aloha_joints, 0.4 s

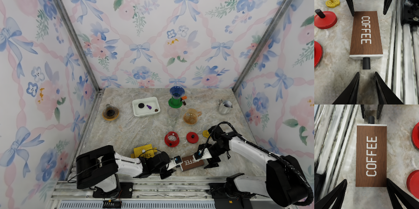R joints 18 74 36 -51 -26 -89, 148 -181 42, -13 42 -90, 96 29 -1, 86. L joints -68 85 23 18 3 5, 110 -12 20, 19 -69 -70, -97 -26 0, 33. Camera -120 83 879, 63 0 -78, 0 -100 1
[-1.192, 1.486, 0.398, 0.320, 0.059, 0.091, 0.36, 0.310, 1.290, 0.631, -0.897, -0.448, -1.547, 0.93]

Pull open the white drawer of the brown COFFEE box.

[-1.200, 1.574, 0.449, 0.404, 0.054, 0.086, 0.37, 0.343, 1.329, 0.591, -0.771, -0.439, -1.475, 0.94]
